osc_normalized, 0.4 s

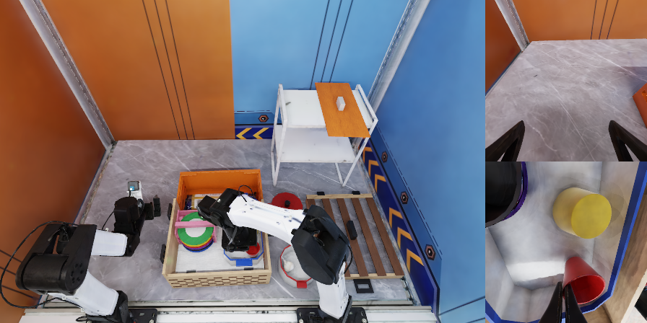R 191 -56 97, 0 -21 -98, -2 -98 21, 4. L 383 320 82, 90 16 -41, 13 -99 -9, 97. Camera -140 -52 891, 65 0 -76, -1 -100 -1

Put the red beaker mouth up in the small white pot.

[-0.020, -0.023, 0.244, 0.163, -0.114, -0.001, 1.00, 0.000, 0.000, 0.000, 0.000, 0.000, 0.000, -0.99]
